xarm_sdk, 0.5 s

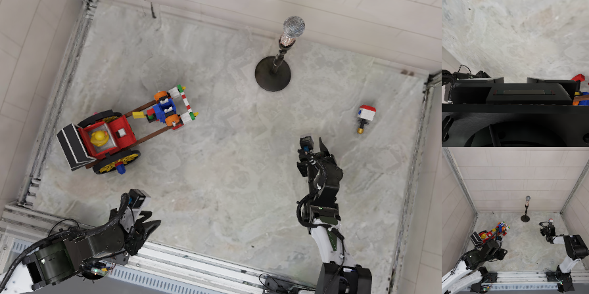R 451 -245 80, 85 14 -50, -39 82 -42, 34. L 137 134 231, 43 -55 -72, 38 83 -41, 30. Camera 236 -15 1139, 13 3 -99, 24 -97 0
right.set_servo_cartesian([450.6, -245.5, 80.1, -139.8, 48.9, -122.1])
right.set_gripper_position(326)
left.set_servo_cartesian([136.5, 134.3, 230.5, -150.4, 34.6, 173.3])
left.set_gripper_position(280)

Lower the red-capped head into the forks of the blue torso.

right.set_servo_cartesian([489.7, -374.4, 58.4, -177.0, 48.0, -176.0])
right.set_gripper_position(327)
left.set_servo_cartesian([136.6, 134.3, 230.4, -150.5, 34.6, 173.3])
